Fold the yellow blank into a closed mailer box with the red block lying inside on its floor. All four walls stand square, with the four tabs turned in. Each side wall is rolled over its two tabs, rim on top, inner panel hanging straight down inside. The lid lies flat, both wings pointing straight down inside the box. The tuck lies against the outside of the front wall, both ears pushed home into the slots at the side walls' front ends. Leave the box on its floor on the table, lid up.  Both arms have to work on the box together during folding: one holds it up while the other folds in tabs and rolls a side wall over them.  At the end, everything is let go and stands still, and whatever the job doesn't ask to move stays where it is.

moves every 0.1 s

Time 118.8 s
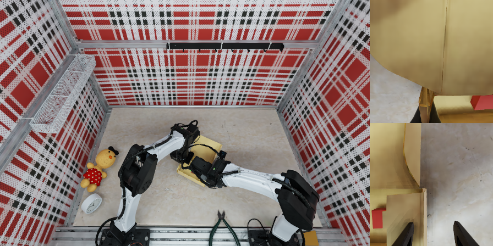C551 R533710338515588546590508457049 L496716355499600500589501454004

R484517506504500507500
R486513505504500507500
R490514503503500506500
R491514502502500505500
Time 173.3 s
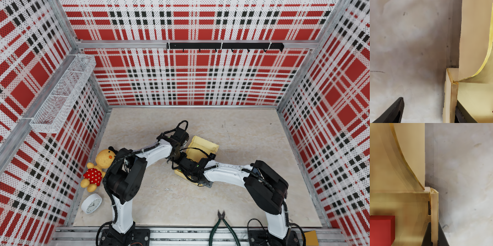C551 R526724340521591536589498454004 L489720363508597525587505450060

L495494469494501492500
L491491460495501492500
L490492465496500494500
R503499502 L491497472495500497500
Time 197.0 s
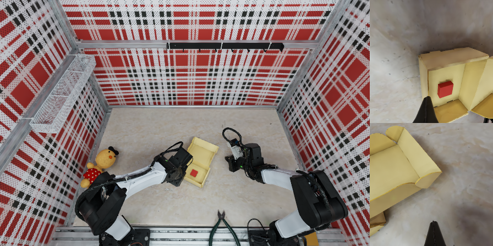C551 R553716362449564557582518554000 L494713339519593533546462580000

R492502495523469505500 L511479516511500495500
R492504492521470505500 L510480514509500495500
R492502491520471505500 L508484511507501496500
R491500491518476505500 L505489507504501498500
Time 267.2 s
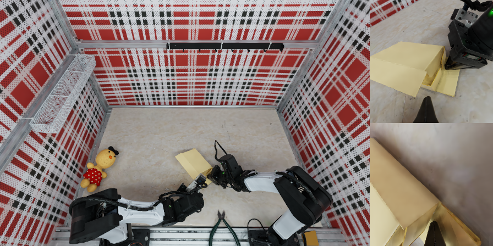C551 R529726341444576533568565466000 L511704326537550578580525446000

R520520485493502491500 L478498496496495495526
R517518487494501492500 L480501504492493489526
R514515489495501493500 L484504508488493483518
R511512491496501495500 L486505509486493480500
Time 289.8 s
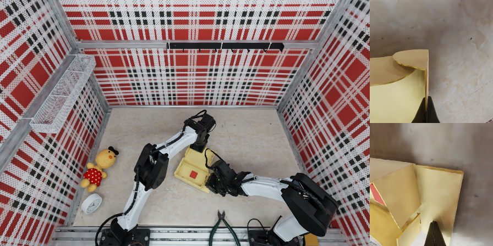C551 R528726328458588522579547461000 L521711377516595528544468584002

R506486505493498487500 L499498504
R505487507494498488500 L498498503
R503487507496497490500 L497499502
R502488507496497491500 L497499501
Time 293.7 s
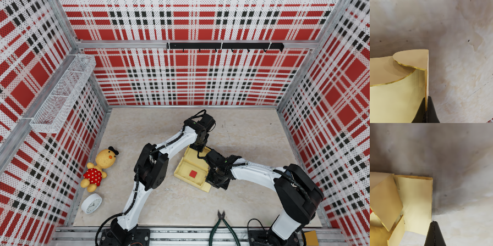C551 R534723330485599507589517458000 L520711378516594529544467583002

R499506501 L501498501
R500507501 L501498501
R499507501 L501498501
R500508500 L501498501
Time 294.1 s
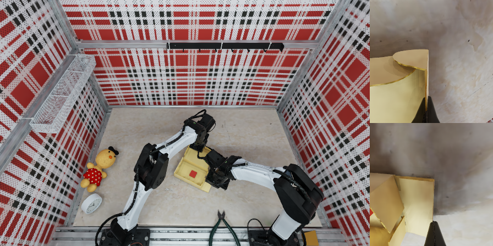C551 R534723330484598508589518458000 L520711378516594529544467583002

R500509500 L501499501
R500510500
R500511500 L501499501
R500510499
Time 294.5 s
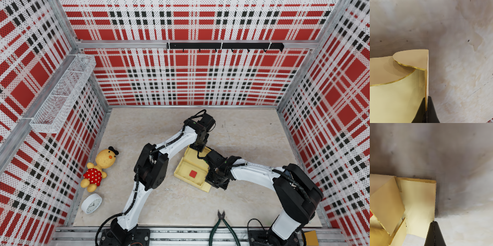C551 R533724331483598509589519458000 L520710378516594529544467583002

R501510499
R501508499
R502508499
R502508499
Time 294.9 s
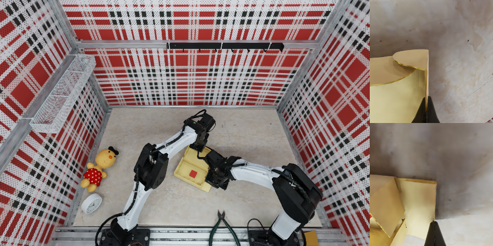C551 R533724331483598509589519458000 L520710378516594529544467583002

R502508499
R501507499
R501504499
hold
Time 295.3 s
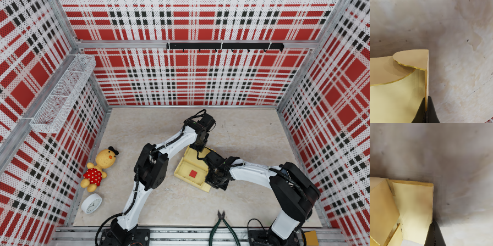C551 R534726330485599507589517458000 L520710378516594529544467583002

hold
hold
R501495500 L501500500500500500515
R502489499 L501500500500500500515
R503484499 L500500500500500500511
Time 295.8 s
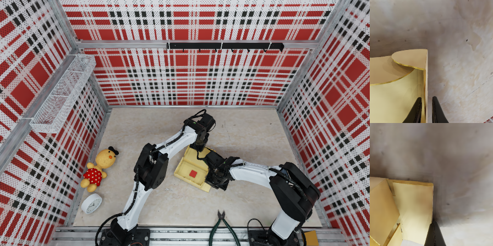C551 R534726330485599507589517458000 L521710378516594530544466583016

R502478499
R497478500502500503500 L498491496
R490478503504500507500 L496482493
R485481504505501509500 L495473490
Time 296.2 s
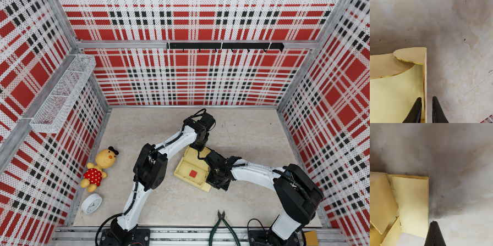C551 R535724329485599507589517457000 L520707378517594530544465583016

R483484504505502510500 L494469488
R482486502505502511500 L487483476494501500515
R482487501505501511500 L480500464488501499515
R484487501505501510500 L480512462486502500508
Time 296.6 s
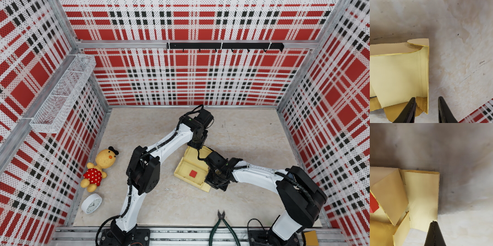C551 R532723330479597511587524457000 L517698373520594529543465583030

R487487502504501508500 L478519460483502499500
R490488502503501506500 L479520459483502498500
R492489502502500505500 L482519462484502499500
R493489501502500505500 L483515461485503497500
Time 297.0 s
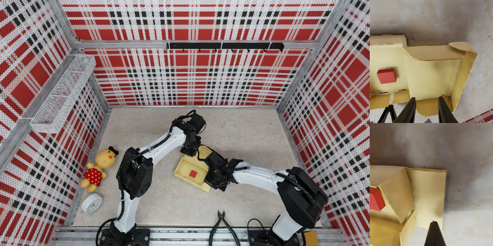C551 R530722330477596513586527456000 L510701363522596516543476587030

R493489501502499505500 L483514459485504496500
R494491501502499504500 L483516461485503497500
R496494500 L483514462485503497500
R498499499 L484514463485503497500
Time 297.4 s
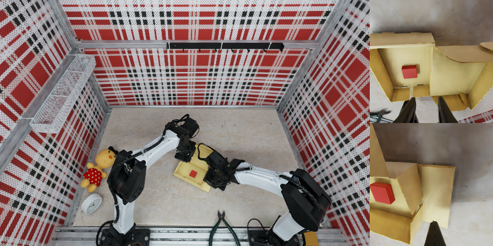C551 R529720330473595514585531457000 L505703354526597506544483588030

L483516461485503498500
L488513470488502499500
L490511473488502499500
L490511474489502499500
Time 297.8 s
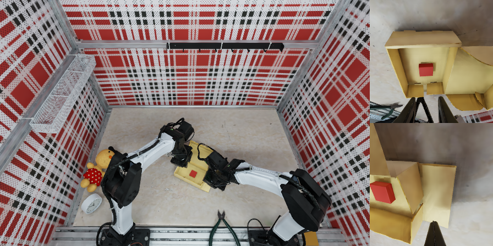C551 R528720330473595514585531457000 L502704347529596498545488588030

L488513473488502500500
L488512474489502501500
L491511477490502501500
L491511477490501501500
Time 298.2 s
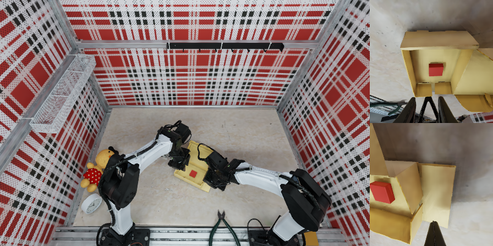C551 R529720330473595514585531457000 L499705344530595494546491588030

L491510478490501501500
L490510478490501501500
L490510479490501501500
L492510480491501501500
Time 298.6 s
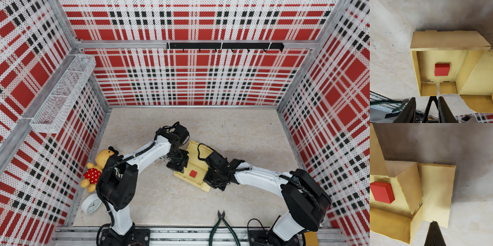C551 R529720330473595514585531457000 L498705341531595491547493588030

L493509483492501502500
L495509485492501502500
L495509486493500502500
L495509486493500502500
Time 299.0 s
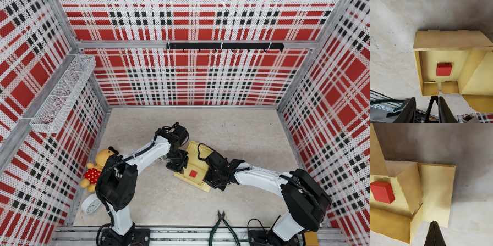C551 R529720330473595514585531457000 L498706341531595490547494588030

L495509486493500502500
L496507488494500502500
L497505492495500501500
L498504495497500501500
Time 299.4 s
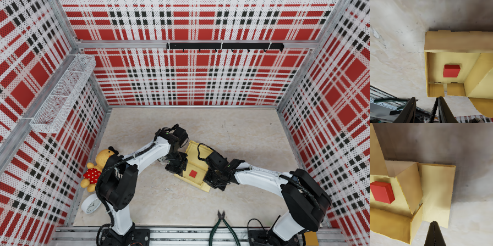C551 R529720330473595514585531457000 L497707338530594486547498588030

L499504497
L499503499
L500502500
L500502500
L500502501
L500502501
L500502501
L500502501
hold
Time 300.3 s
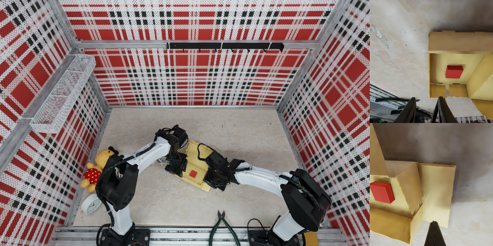C551 R529720330473595514585531457000 L496707337529594484547500588030

hold
hold
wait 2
L502512501
L504523500500501500500
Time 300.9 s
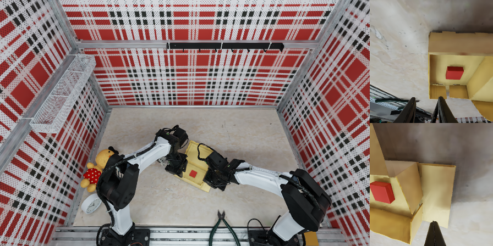C551 R529720330473595514585531457000 L496709337529594484547501588030

L505529500
L507527500
L510520501503501498500
L510515502503501498500
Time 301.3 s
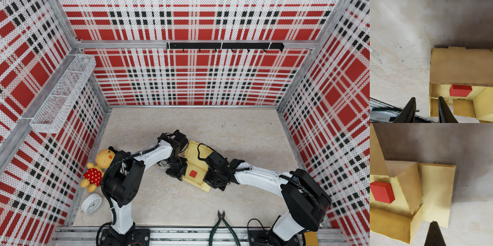C551 R529720330473595514585531457000 L496717336528594482547502588030

L509510501503501498500
L508509501
L507509499
L507510499
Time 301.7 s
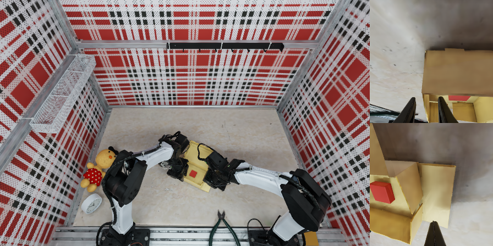C551 R529720330473595514585531457000 L498720337529594484548500588030

L507511498
L507511498
L506509498
L505506498
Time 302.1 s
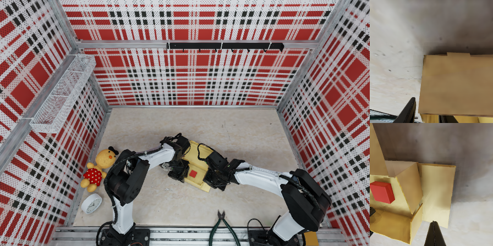C551 R529720330473595514585531457000 L499722336529594484549500587030

L504503499
L504502499500499500470
L504502499500499500470
L503502499500499500489
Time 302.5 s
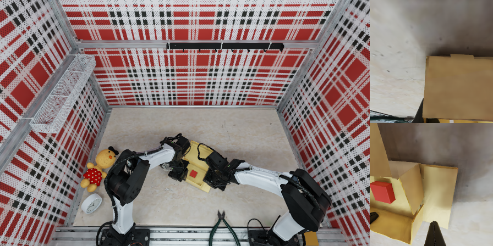C551 R529720330473595514585531457000 L499723336529594484548500588002

L503502499
L503502499
L502502499
L502502499
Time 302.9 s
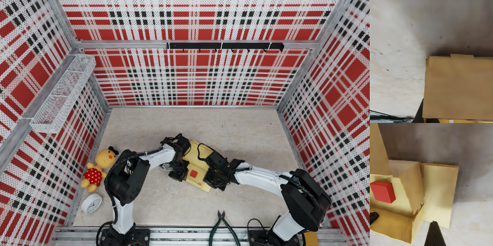C551 R529720330473595514585531457000 L499723336529594484547500588002

L501502499
L501502499
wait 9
R504500515
R507500530
R506500530
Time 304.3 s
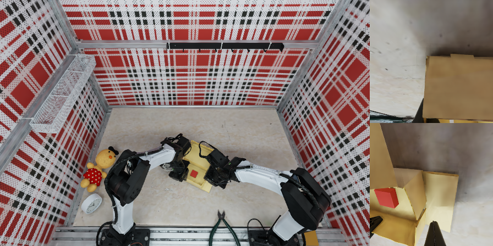C551 R530719335473595516584531456000 L500723336529594484547500588002

R498502523
R491504509498497500500
R486505505497496500500
R485504505497497500500
